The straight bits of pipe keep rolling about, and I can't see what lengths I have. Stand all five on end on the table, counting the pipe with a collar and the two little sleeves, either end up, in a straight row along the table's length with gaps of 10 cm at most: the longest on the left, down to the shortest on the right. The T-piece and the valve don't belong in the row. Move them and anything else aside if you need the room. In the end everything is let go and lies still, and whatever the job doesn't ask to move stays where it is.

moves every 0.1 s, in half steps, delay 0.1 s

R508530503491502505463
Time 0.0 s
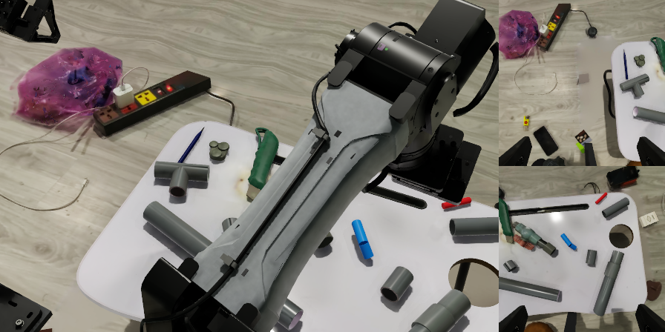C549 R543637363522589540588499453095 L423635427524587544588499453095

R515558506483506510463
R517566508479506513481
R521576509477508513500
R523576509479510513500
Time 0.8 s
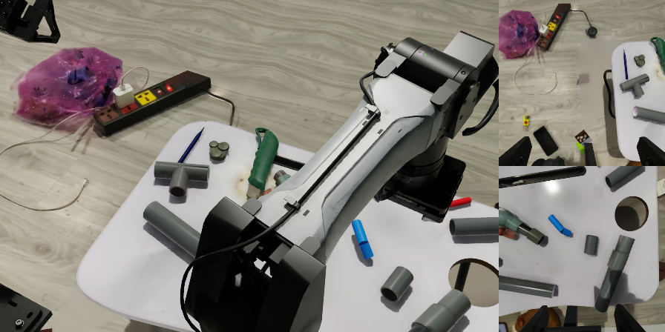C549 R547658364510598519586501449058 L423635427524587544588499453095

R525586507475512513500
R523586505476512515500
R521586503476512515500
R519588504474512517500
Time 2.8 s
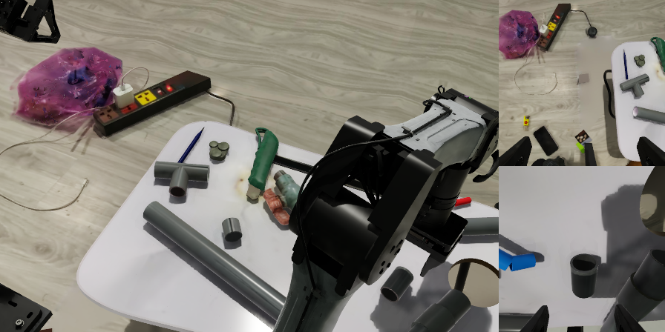C549 R556695369488598486579500438058 L423635427524587544588499453095

R499500494
R499500494
R499500494
R499500494
R499500494
R497500492
R497500492
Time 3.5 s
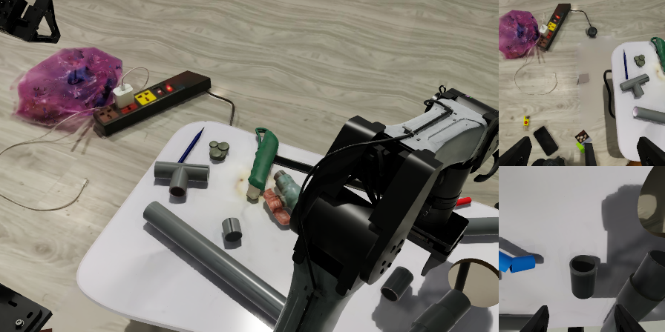C549 R556695369488598486578500438058 L423635427524587544588499453095

R495500493
R495500493
R495520489489500507500
R492538487483500512500
R492548485482500514500
R490542485483500512500
R492528487487500510500
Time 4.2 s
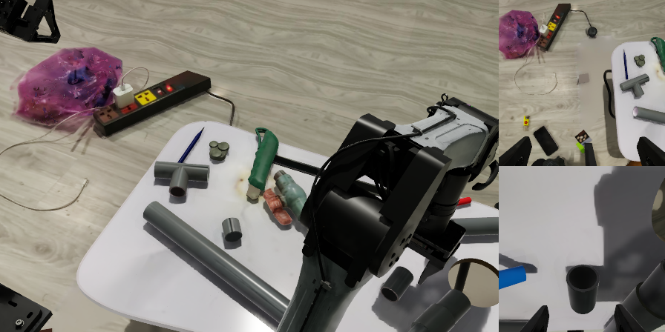C549 R556701368484597480578500438058 L423635427524587544588499453095

R495522489489500507500
R495520489489500507500
R493518489489500507500
R493516489489502507500
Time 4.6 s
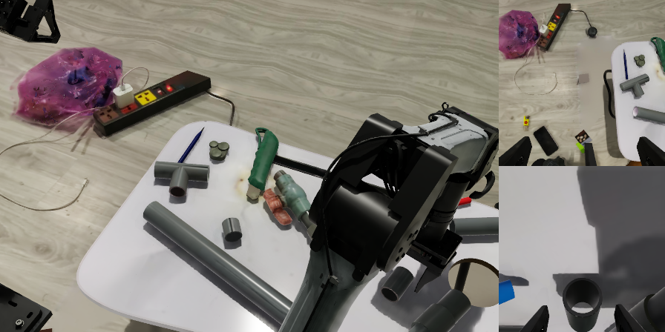C549 R556705367481595476578500438058 L423635427524587544588499453095

R493516489489502507500
R493516489489500507500
R492510487491500507500
R493502489493500505500
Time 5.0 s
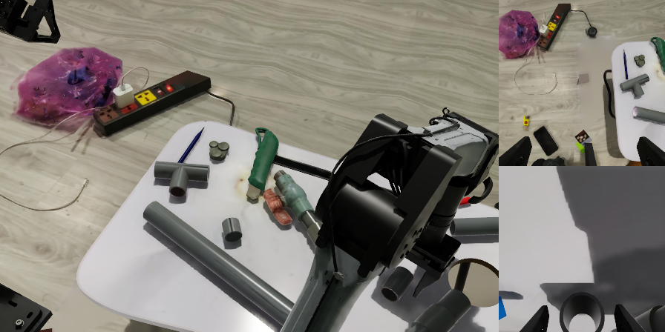C549 R556708367479594474578500437058 L423635427524587544588499453095

R493498489495500505500
R493496489495500505500
R493496489495500505500
R493496489495500505500
R493496489495500505500
R493496489495500505500
R493498491495500505500
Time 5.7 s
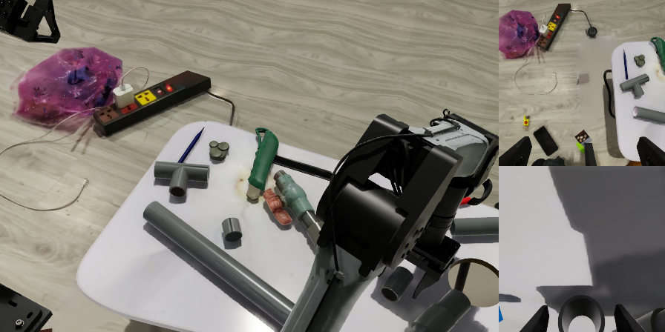C549 R556708367478594473578500437058 L423635427524587544588499453095

R495498493
R496500497
R498502496
R498502496
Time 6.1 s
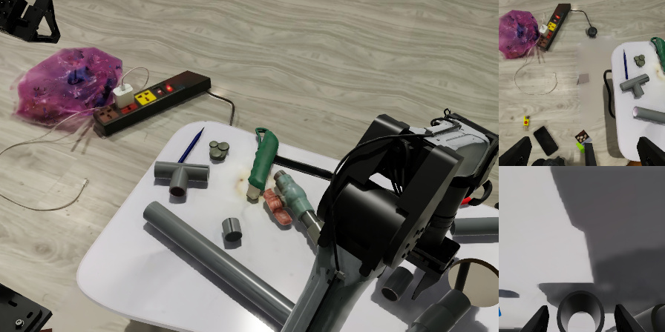C549 R555708366477593472578500437058 L423635427524587544588499453095

R498502498
R498502498
R498502498
R498502498
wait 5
R500500500500500500460
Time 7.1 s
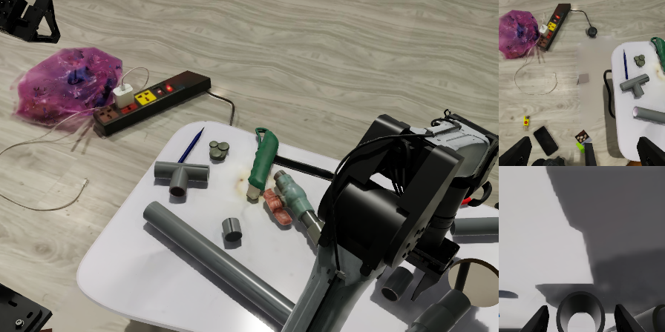C549 R555708366476593471578500437058 L423635427524587544588499453095

R500500500500500500460
R500500500500500500461
R500500500500500500471
R500500500500500500471
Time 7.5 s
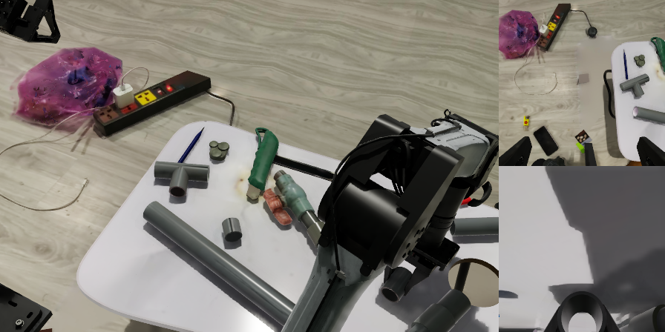C549 R555708366476593471578500437029 L423635427524587544588499453095

R500500500500500500471
R494488497507504493490
R489476491513510488490
R485466490524516479490
R489458495533522472490
R499456506540526463490
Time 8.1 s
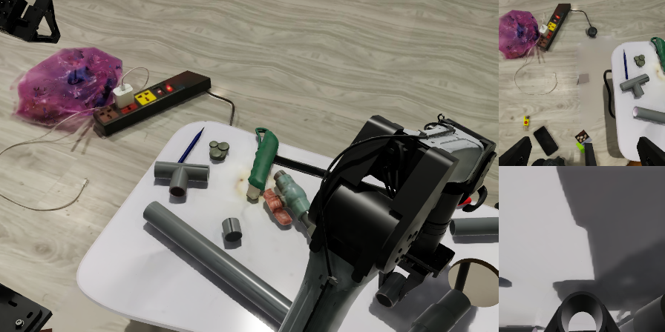C549 R552706363479594474575499434029 L423635427524587544588499453095

R506462513541530461490
R508474517541530461490
R511480521541530461490
R513482523541530459490
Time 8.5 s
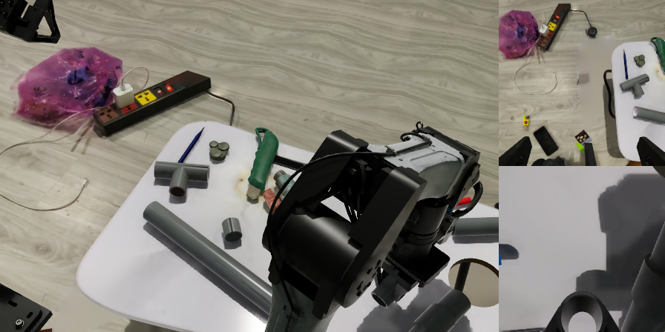C549 R550701360493599490566497425029 L423635427524587544588499453095

R517480526541530455490
R520480528538530453490
R522480528538530451490
R526480527536530449490
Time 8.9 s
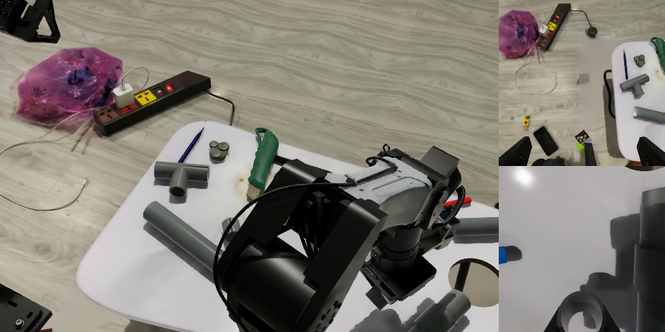C549 R548700359509600503555498416029 L423635427524587544588499453095

R527478525536532447490
R532476526535532445490
R533474524535534443490
R533472524533534443490
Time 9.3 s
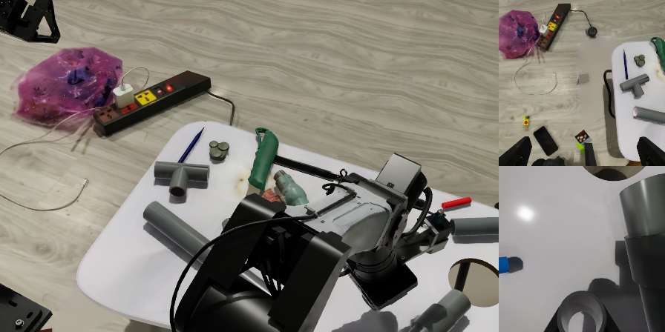C549 R547701359529595510544496410029 L423635427524587544588499453095

R533468522533534441490
R535466520533534441490
R534464518533536439490
R534462516531536440490
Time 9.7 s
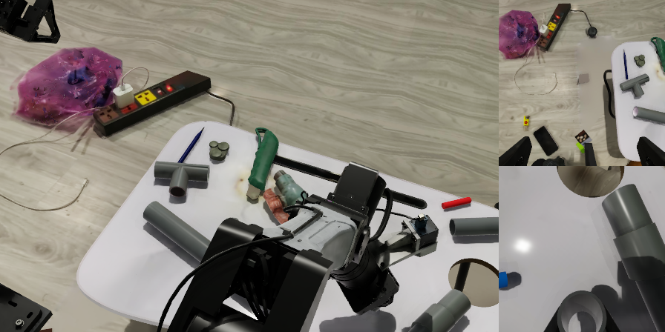C549 R548701359551585511532493406029 L423635427524587544588499453095

R532462514531536438490
R531464508529538438490
R527468503527538438490
R524468499525536438490
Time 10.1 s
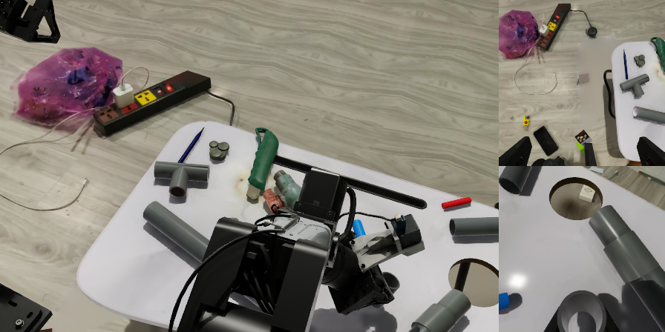C549 R549700360571570508519492402029 L423635427524587544588499453095

R522468497525536438490
R520472496523532443490
R517478494522530449490
R514474496523522461490
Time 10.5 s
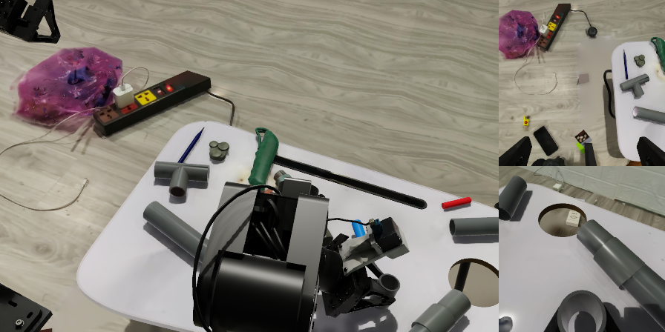C549 R550701359586551499505490401029 L423635427524587544588499453095

R512472499523514471490
R511468505522508479490
R507474505518506484490
R504478503514504486490
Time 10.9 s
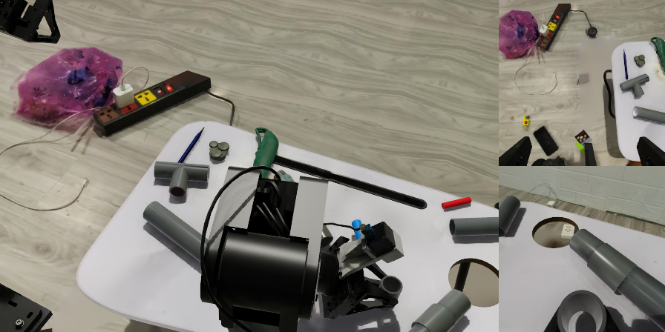C549 R551700359590543496498494400029 L423635427524587544588499453095

R504480503513504488490
R504482503511502489490
R502482504511502489490
R502482504511502489490
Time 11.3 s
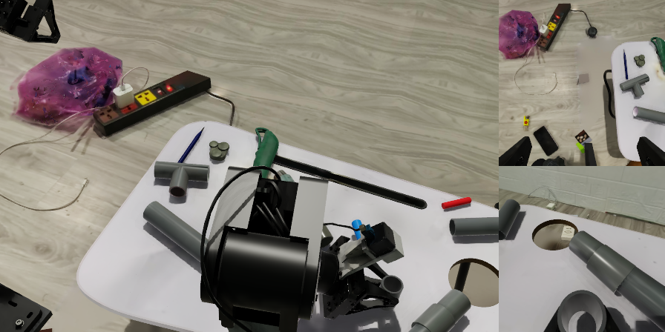C549 R552700359591542495497495400029 L423635427524587544588499453095

R502482504511502489490
R502482504511502491490
R502484504511502491490
R502484504511502491490
R502484504511502491490
R502484504509502491490
R502484504509502491490
R502484502509502491490
R502486502509502493490
R502486504509502493490
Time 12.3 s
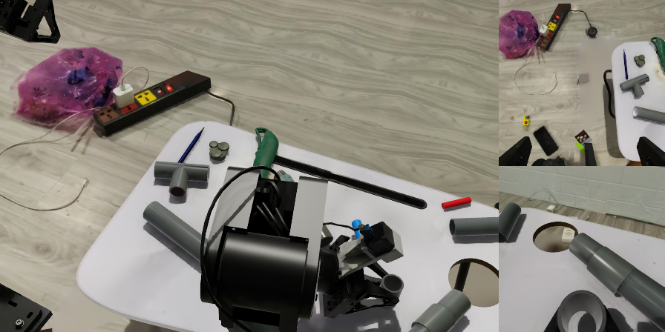C549 R552699359591541495497496400029 L423635427524587544588499453095

R502488504507500493490
R502486504507500493490
R502486502507500493490
R502488502507500493490
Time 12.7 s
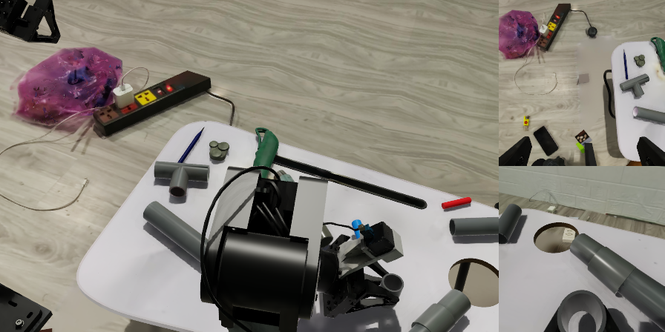C549 R552699359591541496497497400029 L423635427524587544588499453095

R502488502505500493490
R502488500505500493490
R502488498505500493490
R502488498505500493490
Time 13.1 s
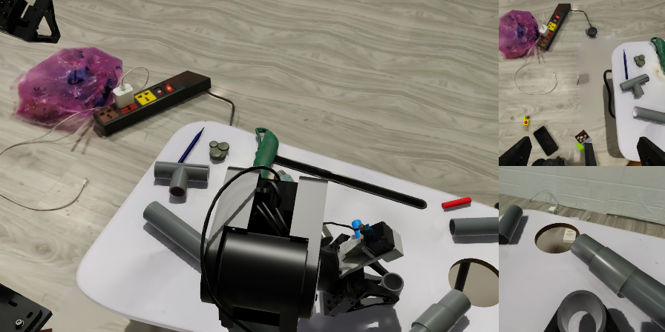C549 R552699359591540496497498400029 L423635427524587544588499453095

R502488498503500494490
R502488500503500494490
R502488500503500494490
R502500500503500494490
R502510500503500494490
